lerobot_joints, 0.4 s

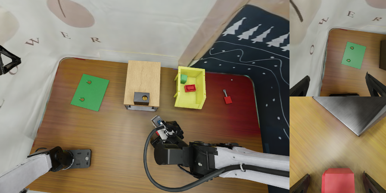R joints 84 73 22 -15 26 42, 97 -81 21, 47 33 -82, 59 -80 1, 85. L joints 12 77 99 -85 6 11, 271 350 316, 48 0 -88, -1 -100 0, 92. Camera 85 -3 609, 27 -3 -96, -4 -100 2
{"right_j1.pos": 83.7, "right_j2.pos": 72.5, "right_j3.pos": 21.9, "right_j4.pos": -14.8, "right_j5.pos": 25.7, "right_j6.pos": 41.7, "right_grip.pos": 92, "left_j1.pos": 12.1, "left_j2.pos": 76.6, "left_j3.pos": 98.8, "left_j4.pos": -84.9, "left_j5.pos": 6.5, "left_j6.pos": 11.4, "left_grip.pos": 100}

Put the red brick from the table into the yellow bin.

{"right_j1.pos": 83.2, "right_j2.pos": 73.3, "right_j3.pos": 21.9, "right_j4.pos": -14.5, "right_j5.pos": 24.6, "right_j6.pos": 40.8, "right_grip.pos": 75, "left_j1.pos": 12.1, "left_j2.pos": 76.6, "left_j3.pos": 98.8, "left_j4.pos": -84.9, "left_j5.pos": 6.5, "left_j6.pos": 11.4, "left_grip.pos": 100}
